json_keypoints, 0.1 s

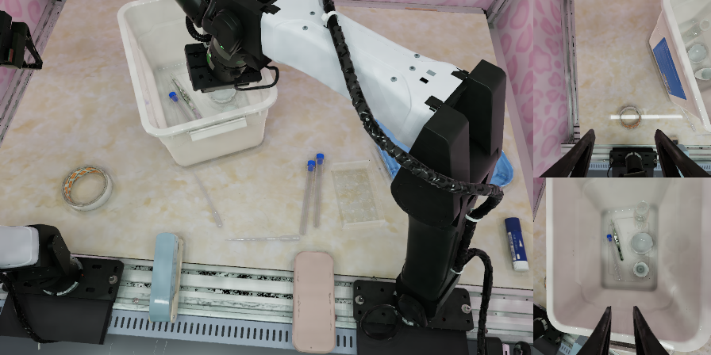R 303 57 206, 33 32 -89, 39 -90 -18, 26. L 266 348 268, 34 -1 -94, 0 -100 1, 70. Camera -100 -60 700, 43 3 -90, 8 -100 0
{"right": {"points": [263.7, 18.0, 312.6, 294.2, 77.2, 210.2, 312.2, 35.9, 201.9]}, "left": {"points": [225.8, 348.8, 380.5, 266.1, 303.0, 267.7, 266.2, 393.2, 267.3]}}

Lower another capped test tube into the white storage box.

{"right": {"points": [227.0, -18.1, 346.4, 266.9, 32.6, 242.7, 278.8, -10.8, 236.1]}, "left": {"points": [225.9, 348.8, 380.5, 266.1, 303.0, 267.7, 266.1, 393.2, 267.2]}}
